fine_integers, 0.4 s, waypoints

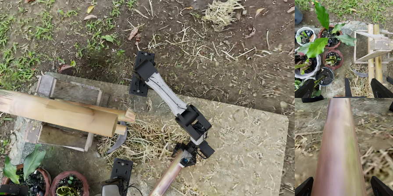R -288 131 199, 36 75 -56, 90 -45 -2, 92. L 277 288 805, 47 -1 -88, -1 -100 0, 94. Camera -75 3 1472, 3 -15 -99, -98 -20 0
-28804,13084,19944,-20456,-12534,-10733,9234,27727,28816,80480,30426,-128,7594,9444

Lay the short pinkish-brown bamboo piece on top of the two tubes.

-29137,13393,20388,-20392,-12438,-10651,9234,27721,28813,80493,30423,-124,7599,9460
